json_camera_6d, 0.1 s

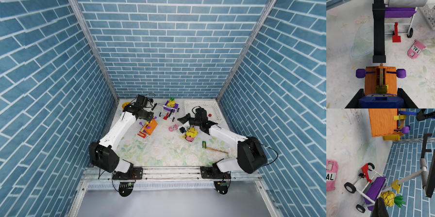R 124 86 828, -80 -6 60, -30 -83 -48, 0. L -104 55 790, 24 17 95, 90 33 -29, 48. Camera 864, 1 -65 -76
{"right": {"position": [0.124, 0.086, 0.828], "rotation": [-0.526, 0.559, -0.641, -0.299, -0.827, -0.476], "gripper": 0.000}, "left": {"position": [-0.104, 0.055, 0.790], "rotation": [0.362, -0.929, 0.077, 0.899, 0.327, -0.290], "gripper": 0.048}}

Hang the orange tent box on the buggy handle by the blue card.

{"right": {"position": [0.124, 0.086, 0.828], "rotation": [-0.526, 0.559, -0.641, -0.299, -0.827, -0.476], "gripper": 0.000}, "left": {"position": [-0.097, 0.025, 0.793], "rotation": [0.345, -0.939, 0.000, 0.904, 0.332, -0.270], "gripper": 0.037}}
